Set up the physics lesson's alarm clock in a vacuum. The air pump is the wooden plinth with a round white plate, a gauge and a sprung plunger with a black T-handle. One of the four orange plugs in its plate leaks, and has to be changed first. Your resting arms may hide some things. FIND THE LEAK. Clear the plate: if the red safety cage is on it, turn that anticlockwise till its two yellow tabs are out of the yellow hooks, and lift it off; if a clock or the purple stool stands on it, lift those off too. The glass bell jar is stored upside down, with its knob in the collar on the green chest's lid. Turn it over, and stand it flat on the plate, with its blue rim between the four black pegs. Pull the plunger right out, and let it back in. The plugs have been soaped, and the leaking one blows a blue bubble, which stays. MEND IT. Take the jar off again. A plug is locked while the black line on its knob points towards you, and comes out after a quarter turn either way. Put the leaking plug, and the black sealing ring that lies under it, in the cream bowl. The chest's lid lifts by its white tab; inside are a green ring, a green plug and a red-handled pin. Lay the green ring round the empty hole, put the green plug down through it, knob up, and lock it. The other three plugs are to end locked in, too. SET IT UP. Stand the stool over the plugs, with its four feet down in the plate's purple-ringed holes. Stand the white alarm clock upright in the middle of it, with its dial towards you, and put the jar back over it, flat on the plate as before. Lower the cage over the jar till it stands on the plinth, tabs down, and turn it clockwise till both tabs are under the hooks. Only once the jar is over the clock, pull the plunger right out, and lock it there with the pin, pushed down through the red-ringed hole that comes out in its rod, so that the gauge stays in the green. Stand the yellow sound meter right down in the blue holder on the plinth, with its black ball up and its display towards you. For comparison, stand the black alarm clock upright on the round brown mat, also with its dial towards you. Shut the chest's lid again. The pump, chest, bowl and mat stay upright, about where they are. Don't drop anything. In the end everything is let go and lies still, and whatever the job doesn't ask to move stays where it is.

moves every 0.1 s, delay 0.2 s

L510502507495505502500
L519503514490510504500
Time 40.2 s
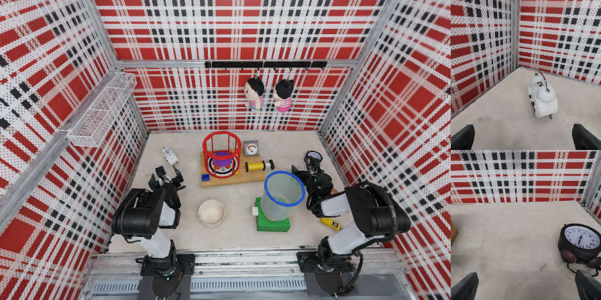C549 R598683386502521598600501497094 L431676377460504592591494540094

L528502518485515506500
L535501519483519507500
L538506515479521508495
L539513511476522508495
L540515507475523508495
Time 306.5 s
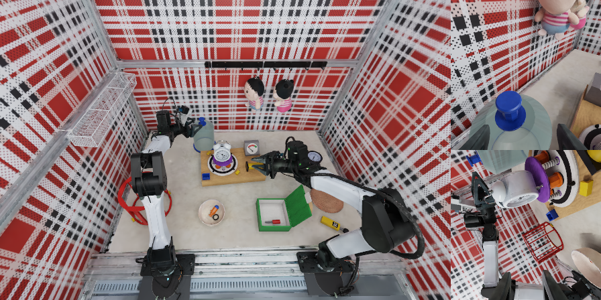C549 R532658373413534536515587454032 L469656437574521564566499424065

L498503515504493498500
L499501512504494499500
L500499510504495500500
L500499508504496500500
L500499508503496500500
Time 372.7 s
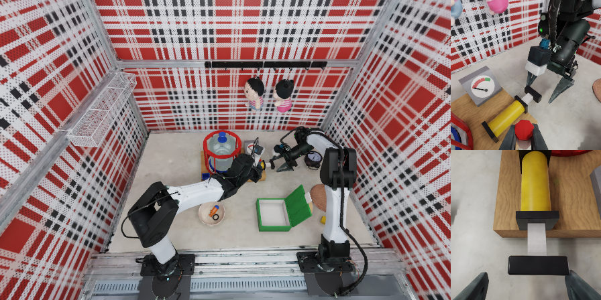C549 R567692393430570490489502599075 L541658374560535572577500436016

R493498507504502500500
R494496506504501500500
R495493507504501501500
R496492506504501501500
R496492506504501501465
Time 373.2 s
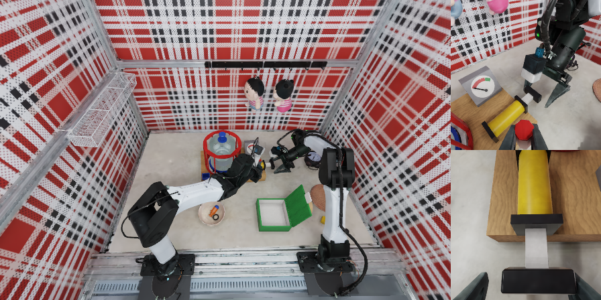C549 R565695393430570491489502599075 L541658374560535572577500436016

R496492505503501501465
R496491504502501500481
R497491500500501500488
R497491500500501500488
R497491500500501500488
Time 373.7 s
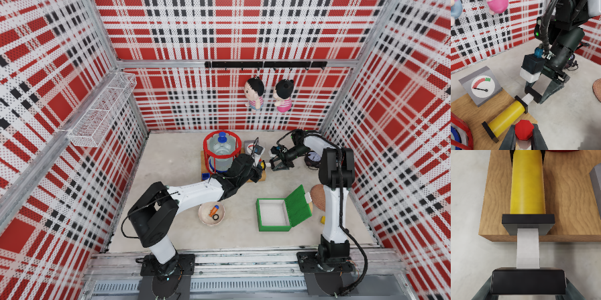C549 R565695395430571493489499599052 L541658374560535572577500436016

R497491500
R497492500
R497492500
R497492500
R497492500
R497492500
R508492501
R518492502
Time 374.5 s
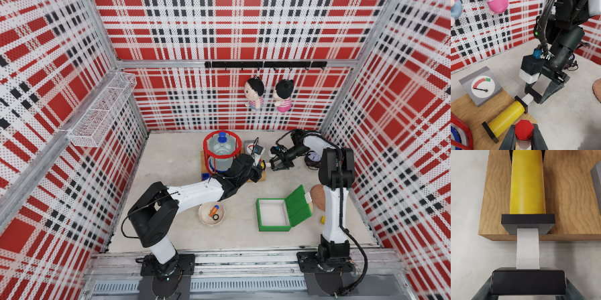C549 R565695395431572493490500599052 L541658374560534572577500436016

R528493503 L508504510
R536493503 L515508520
R538493503500500503490 L523515530
R536493502500500504490 L524524532
R531493502500500504490 L521526531
R528493501500500504490 L518524530
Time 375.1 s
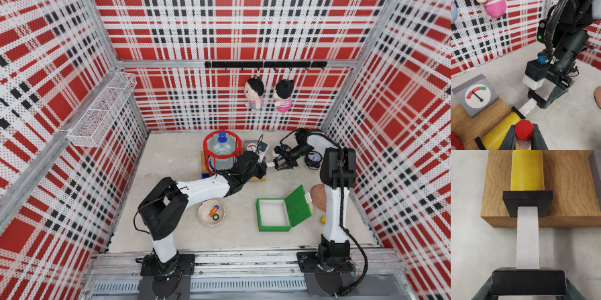C549 R571695395432573493489500599052 L547659380561533572576500436016

R525493501500500504490 L516520527
R523493500500500504490 L514518523
R521493500500500504490 L510517519
R519493500500500504490 L506515514
R518493500500500504490 L504515512
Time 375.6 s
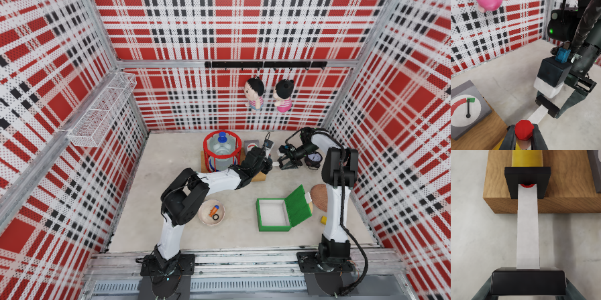C549 R576695396432573493489500599052 L555666390560534572577501436016

R519493499500500504490 L502515511
R519493499500501504490 L502515510
R519493499500501504490 L502516509
R520493499500501504490 L501516509
R521493499500500504490 L501516509
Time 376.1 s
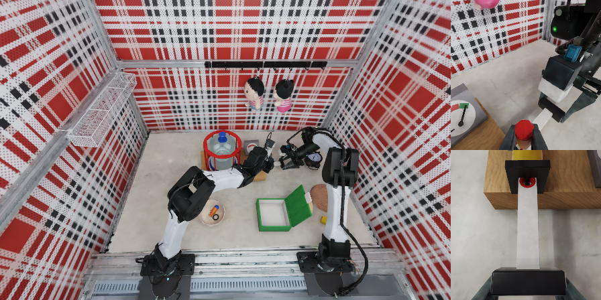C549 R578695397432573493489500599052 L558669393561533572576500436016

R521493499500501504490 L501516510
R519493499500501504490 L500514508
R517493499500501504490 L498512506
R517493499500501504490 L497510504
R517493499500501504490 L497509504
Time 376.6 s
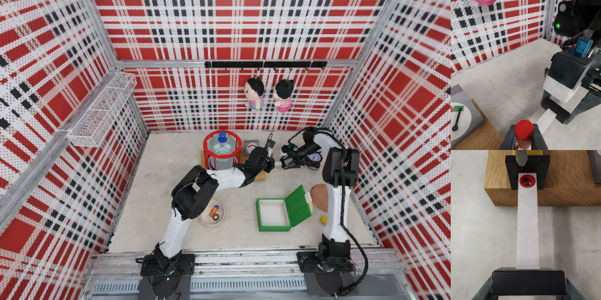C549 R579695397432573493489500599052 L559671395561533572576500436016

R517493499500501504490 L497510504
R514493498500501504490 L497510504
R512493497500501504490 L497509504
R512493497500501504490 L498508502
R512493497500501504490 L500504500
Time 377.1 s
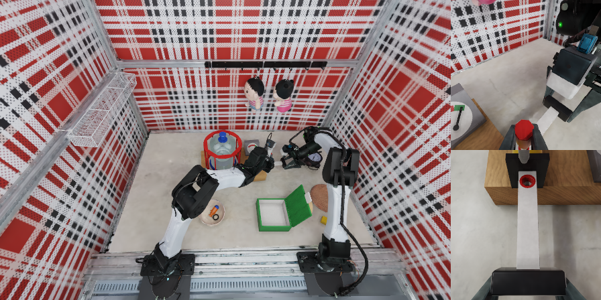C549 R580695397432573493489500599052 L559672396561533572577500436016

R512493497500501504490
R512493497500501504490
R512493497500501504490
R512493497500501504490
R512493497500501504490
R512493497500501504490
R512493497500501504490
R512493497500501504490 L500504499
R512493497500501504490 L501507498
R512493497500501504490 L501510498
R512493497500501504490 L500512499
R512493497500501504490 L499513498
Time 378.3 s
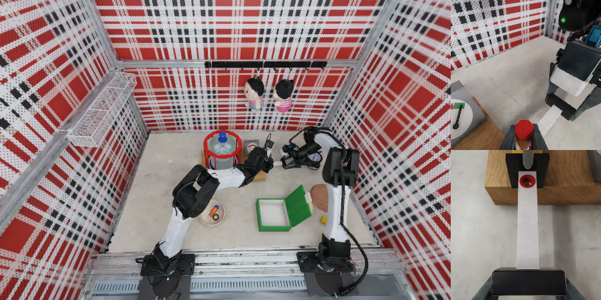C549 R580695397432573493489500599052 L559674396560534572577500436016

R512493497500501504490 L498513498
R512493497500501504490 L498514498
R512493497500501504490 L498516497
R512493497500501504490 L497517497
R512493497500501504490 L497518497
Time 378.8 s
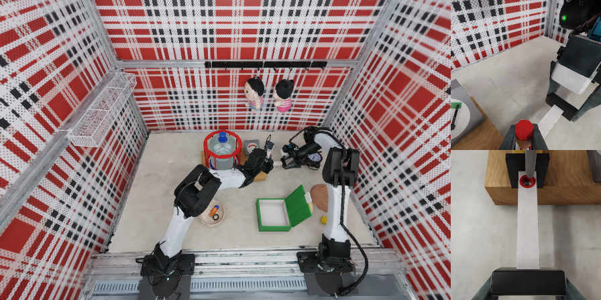C549 R580695397432573493489500599052 L559676397561533572577500436016

R512493497500501504490 L497514497
R512493497500501504490 L497511497
R512493497500501504490 L497511498
R512493497500501504490 L497511498
R512493497500501504490 L497511498
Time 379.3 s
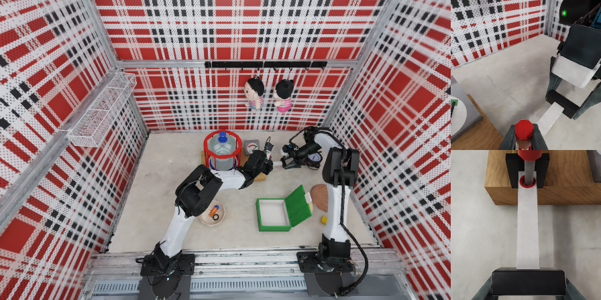C549 R580695397432573493489500599052 L559678397561533572576500435016

R512493497500501504490 L497511498
R512493497500501504490 L497511498
R512493497500501504490 L498510498
R512493497500501504490 L498508498
R512493497500501504490 L498503499
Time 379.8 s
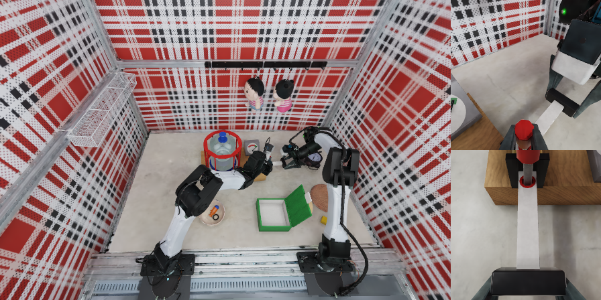C549 R580695397432573493489500599052 L559679396561533572576500435016

R512493497500501504490 L498502499
R512493497500501504490 L498502499
R512493497500501504490 L498502499
R512493497500501504490 L498502499
R512493497500501504490 L498502499
R512493497500501504490 L498502499
R512493497500501504490 L498502499
R512493497500501504490 L498502499
R512493497500501504490 L498502499
R512493497500501504490 L498501499
R512493497500501504490 L498505499
R512493497500501504490 L498508499
R512493497500501504490 L498509499
R512493497500501504490 L499512499
R512493497500501504490 L499515499
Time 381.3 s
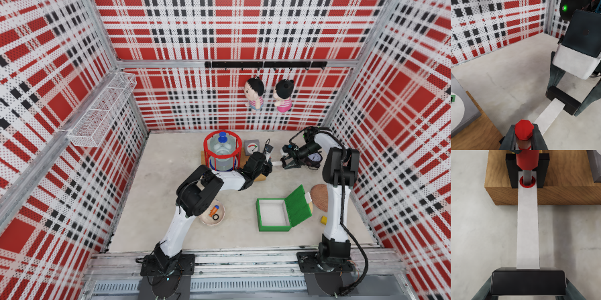C549 R580695397432573492489500599052 L559680396561533572576500435016

R512493497500501504490 L499516499
R512493497500501504490 L499516499
R512493497500501504490 L499516499
R512493497500501504490 L499516499
R512493497500501504490 L499516499
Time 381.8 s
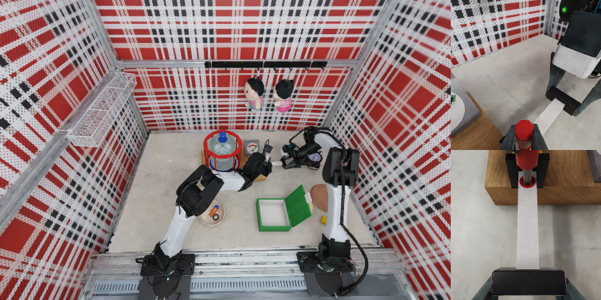C549 R580695397432573492489500599052 L559680396561531572576500435016

R512493497500501504490 L499516500
R512493497500501504490 L499516499
R512493497500501504490 L499514499
R512493497500501504490 L499511499
R512493497500501504490 L499507499
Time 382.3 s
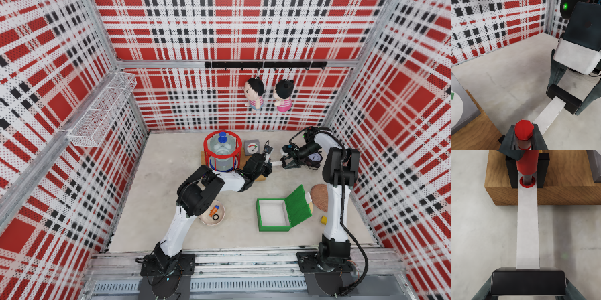C549 R580695397432573492489500599052 L559682396561532572576500436016

R512493497500501504490 L499506499
R512493497500501504490 L499506499
R512493497500501504490 L499505499
R512493497500501504490 L499504499
R512493497500501504490 L499503500
R512493497500501504490 L499503499
R512493497500501504490 L499503499
R512493497500501504490 L499503500
R512493497500501504490 L499503500
R512493497500501504490 L499503499
R512493497500501504490 L500503499
R512493497500501504490 L499503500
R512493497500501504490 L499503500
R512493497500501504490 L499503499
R512493497500501504490 L499504499499500500522
R512493497500501504490 L499506499499500500522
R512493497500501504490 L500495500500500499516
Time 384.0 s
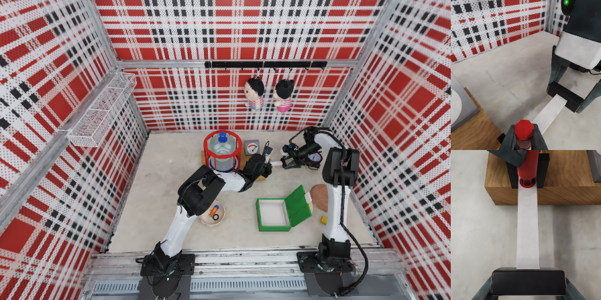C549 R580695397432573492489500599052 L559684396561534572576500436018

R512493497500501504490 L501480503
R512493497500501504490 L501472503
R512493497500501504490 L501463503
R512493497500501504490 L501464503502500497500
R512493497500501504490 L502464504503500496500
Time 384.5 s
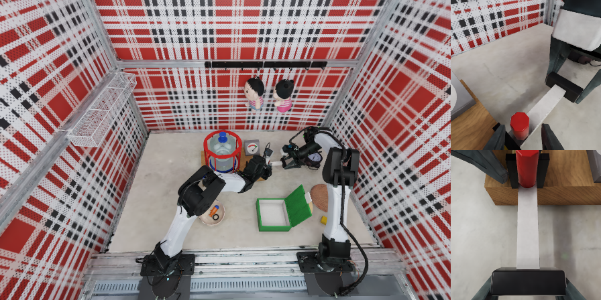C549 R580695397432573492489500599052 L558686394560538571576501435036

R512493497500501504490 L504466505504500494500
R512493497500501504490 L505465506505500493500
R512493497500501504490 L507463506506501492500
R512493497500501504490 L508463506505501492500
R512493497500501504490 L507463505505501492500
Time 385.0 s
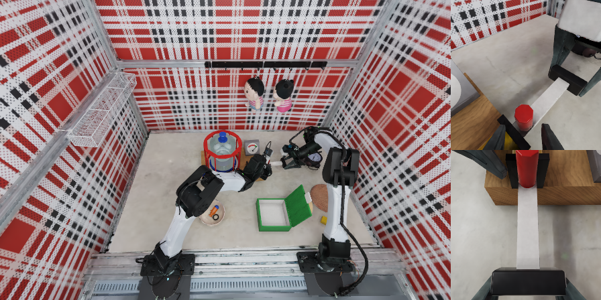C549 R580695397432573492489500599052 L557687394557542570577502436036

R512493497500501504490 L507464506506501492500
R512493497500501504490 L507464506507501491500
R512493497500501504490 L507466506507501491500
R512493497500501504490 L505471505506500492500
R512493497500501504490 L504479504505500494500
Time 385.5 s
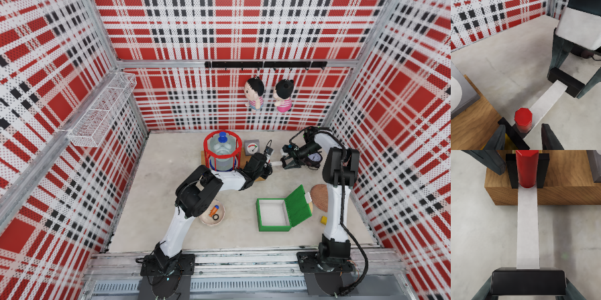C549 R580695397432573492489500599052 L557684394558542570576502436036

R512493497500501504490 L503489502503500497500
R512493497500501504490 L502497501
R512493497500501504490
R512493497500501504490 L500503500
R512493497500501504490 L500504500
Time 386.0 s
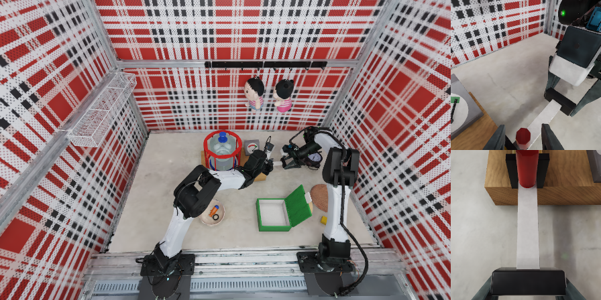C549 R580695397432573492489500599052 L559677395560534572576500436036

R512493497500501504490 L500504500
R512493497500501504490 L500504500
R512493497500501504490 L500504500
R512493497500501504490 L500504500
R512493497500501504490 L500504500
R512493497500501504490 L500504500
R507493497500501504490 L500504500
R502492497500500504490 L500504500
R497492498500500504490 L500504500
R493491498500500504490 L500504499
R492491498500500504490 L499504499
R491491498500500504490 L499504499
R491491498500500504490 L499504499
R492491498500500504490 L499504499
R492491498500501504524 L499504499
R492491498500501504524 L499504499
R494494499501500502517 L499504499
R499511502502498498500 L499504499
R502524502500498496500 L499504500
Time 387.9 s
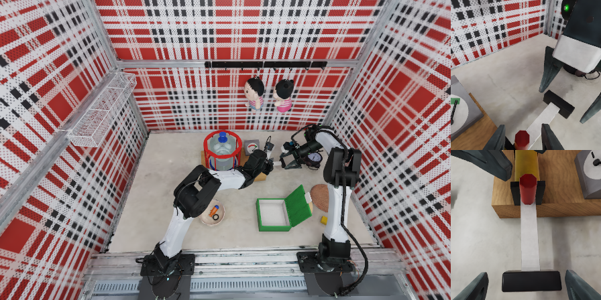C549 R578686396427568495492499600075 L559676395561534572576500436036

R504526502499498496500 L499504500
R504525501499498496500 L500504500
R504523500498498496500 L500503500
R511511500498498497500 L500503500
R517496501 L500503500
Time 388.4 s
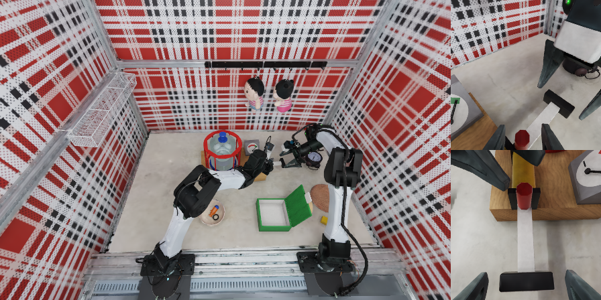C549 R578689397427568495491498600075 L559677395561534572576500436036

R526475500500501497500 L504491495499502501500
R534458497500504497500 L508480490499504502500
R534449489498510494500 L518467478498510506505
R529445482495515492500 L527451469499516507505
R520446477494517491500 L532445459499520507507
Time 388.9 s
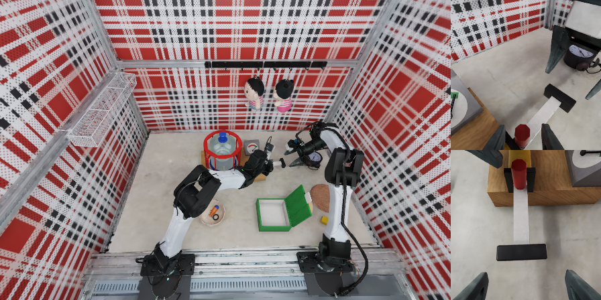C549 R586687399430571497493498600075 L559679395560539570576501435037

R515443478495519491500 L529447453499521507505
R509454481496516493500 L520461460498517506500
R509462482496517493500 L514471459497516507505
R510466481495519493500 L512475457497517508500
R511470484497517494500 L510473461498515506500
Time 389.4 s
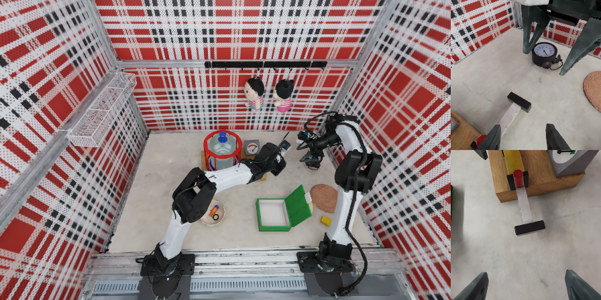C549 R594671394438578506512502599075 L570667383568547556561506421045

R513464485500518494500 L510465457498517505500
R513463485501520494500 L508460454498518504500
R511467486501518495500 L506462459499516503500
R511466485502518494500 L503463455499517503508
R512466484503519494500 L501465451498518504508
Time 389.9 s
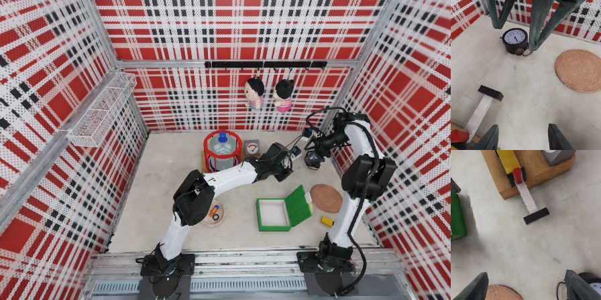C549 R597663387445583513532507594075 L574665369571559540544507411048

R512470485502518495500 L500467455498516503500
R513468484503519496500 L498466452498517503500
R513468483504519496500 L495466450497518503500
R511471483503518496500 L494467454497517502500
R510472484504517496500 L494469454497516501500
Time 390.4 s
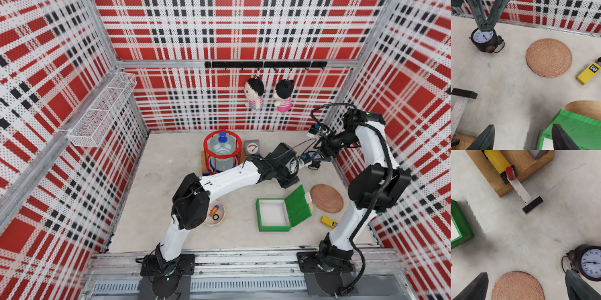C549 R601654381454586523551505586075 L575661355571566523526506404056

R509474487504515497500 L494472457497515501500
R508478488504513498500 L495474460498514501500
R508480490504512498500 L496474465498512500500
R505483492504509498500 L496475472499510498500
R504485494504506498500 L498479478499507498500
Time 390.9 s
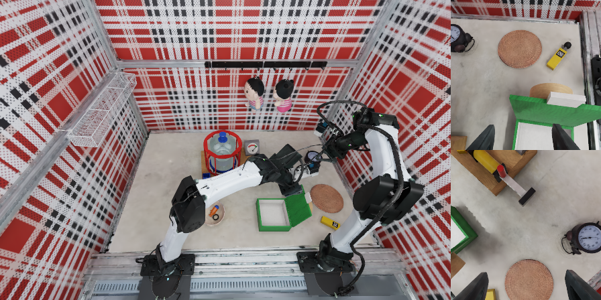C549 R604648376461587530566503575075 L574658341570571508510502400056

R502487497504504498500 L500481482499506497500
R502488497504503498500 L503481483500505496500
R501488497504503499500 L505482484500505496500
R501488498504502499500 L506484485500505496500
R501489498504501499500 L506485486500505497500
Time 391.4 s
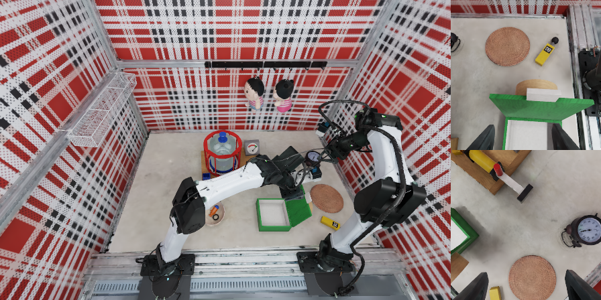C549 R605647375464588531569503572075 L574658336568573503504501400056

R501492499503501499500 L506487488499504497500
R501495501 L505488489499504497500
R501498502 L504492491499503498500
R501499502 L503493492499503498500
R500499502 L503493492499503498500
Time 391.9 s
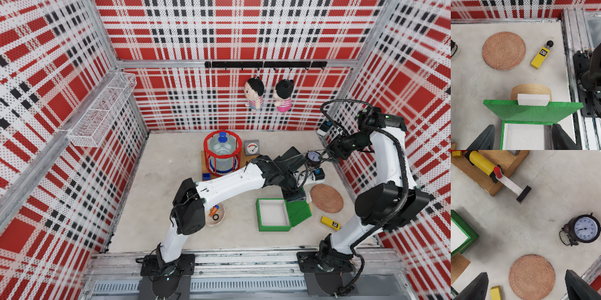C549 R605644373465587534571500571075 L576656334569572501501501400056

L503493492499503498500
L503493492499503498500
L502493493
L502494495
L501496498
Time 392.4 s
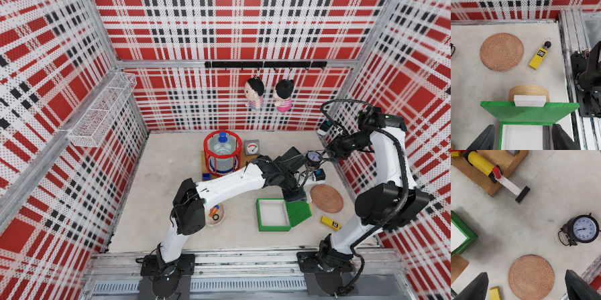C549 R605644374465587535571500571075 L576655333570572500499500400056

L500497500
hold
hold
hold
hold
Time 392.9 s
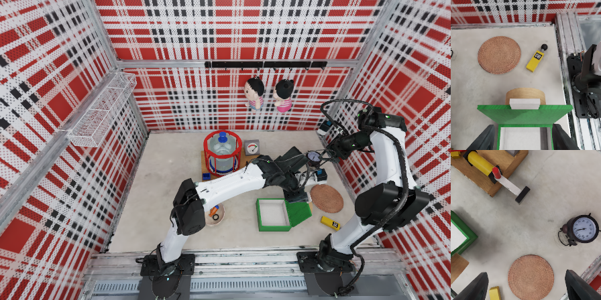C549 R605644374465587535571500571075 L577654332571571499498500400056

hold
L506505500
L511510500
L512511500
L514514501
L514513502
L514510503
L513508503
L512508503
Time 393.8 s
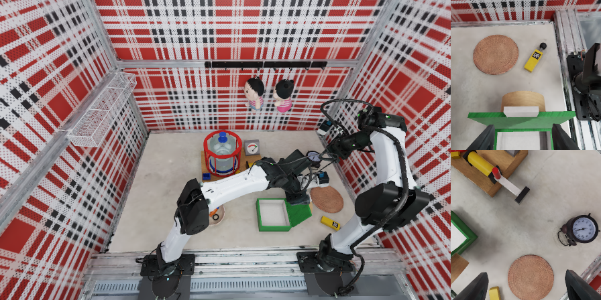C549 R605644374465587535571500571075 L579658331570572497497499400056

L512508504
L511508504
L510507504501497499500
L509506504501497500500
L508505504501497500500
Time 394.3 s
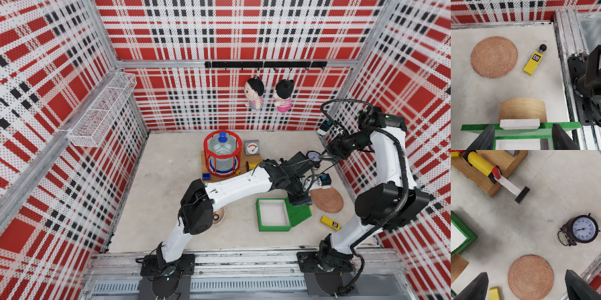C549 R605644374466587535571500571075 L582660331570571497496500400056

L506505505501497500500
L504507505500497500500
L503507505500497500500
L503507505500497500500
L503507504500497501500
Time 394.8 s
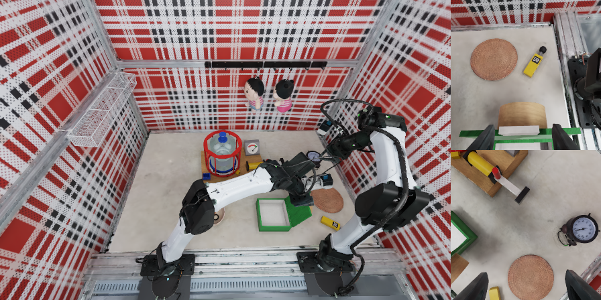C549 R605644374466587535571500571075 L583660331571571497496500400056

L501508503
L500506502
L500502500
hold
hold
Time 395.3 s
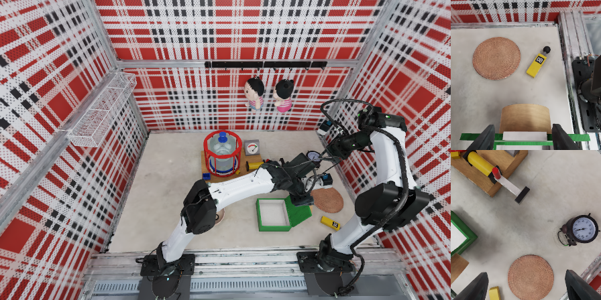C549 R605644374466587535571500571075 L584661332570571499499500400056

hold
L499500499500501500495
L499500499500501500495
L499500499500500500495
L499500499500500500495
L499500499500500500495
L500498500501500500495
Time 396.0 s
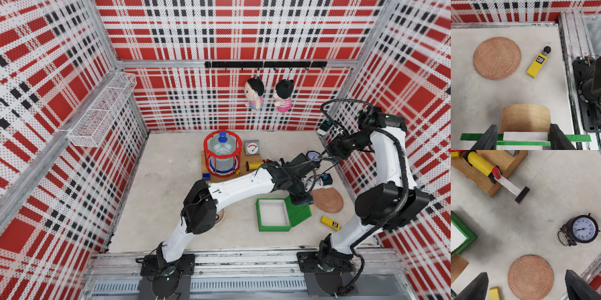C549 R605644374466587535571500571075 L584662332570571499499500400050

L500497500501500499495
L500497500501500499495
L500497500500500499495
L500496500500500500495
L500496501500500499495
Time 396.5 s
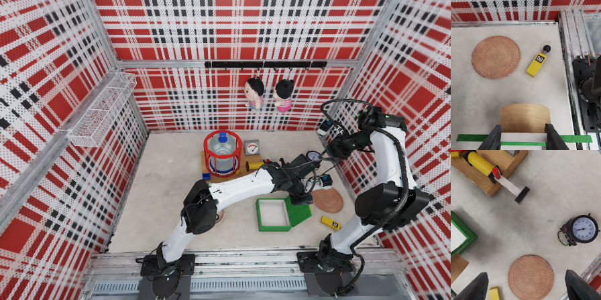C549 R605644374466587535571500571075 L584663332570571499499500400041

L500496500500500499495
L500496500500500499495
L500496500500500499495
L500496500500500500495
L500496500500500499495
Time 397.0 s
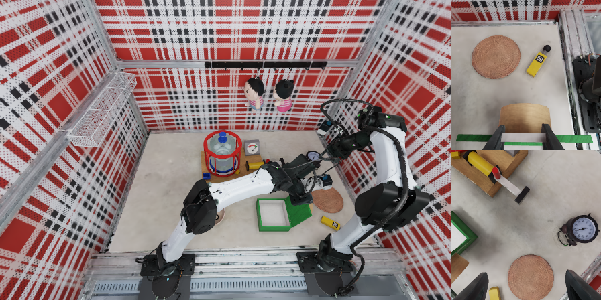C549 R605644374466587535571500571075 L584663332570571499499500400036

L490494502500500499509
L481493503
L466493503
L455493501500500499500
L462494501
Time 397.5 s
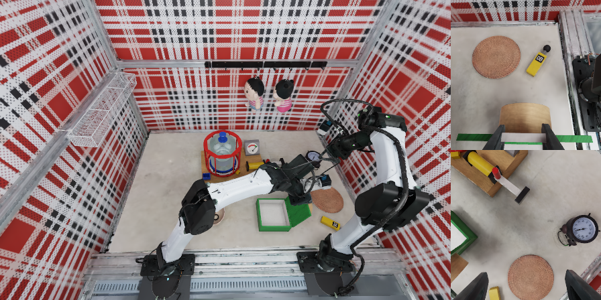C549 R605644374466587535571500571075 L582662332571571499499500400036

L464499501
L464502501500502497500
L468503500500502497500
L465507500501503498500
L467510501501503497500
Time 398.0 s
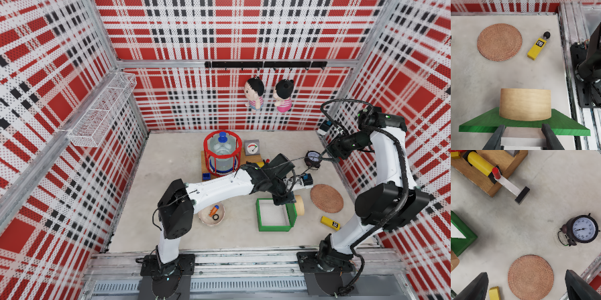C549 R605644374466587535571500571075 L566662332571571500501499400036

L471509501501503497500
L470514501501503497500
L471517501502503496500
L473516501502502497500
L474520501502502498500
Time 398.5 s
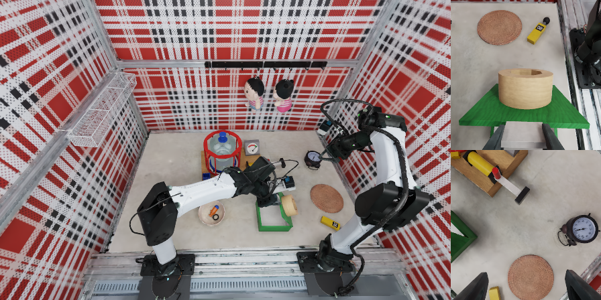C549 R605644374466587535571500571075 L554667332572569499501498400036

L476522501502503497500
L479521501502503497500
L479527501502503498500
L482528501502502496500
L485525501502502497500
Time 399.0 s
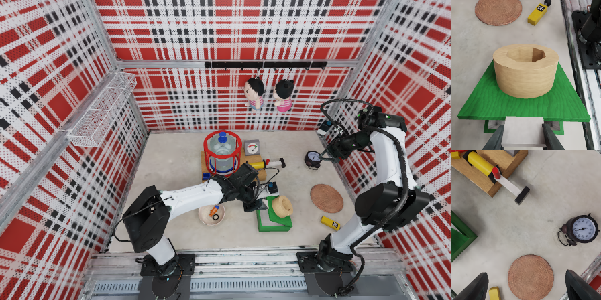C549 R605644374466587535571500571075 L543676332573568499501498400036

L488526502501502497500
L492522502501502497500
L492524502501502497500
L493520502
L494521501
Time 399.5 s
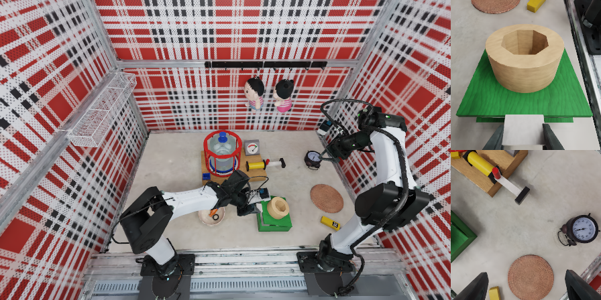C549 R605644374466587535571500571075 L538685332575566499499500400036

L494523501
L494525501
L495524501
L496519501
L496518501
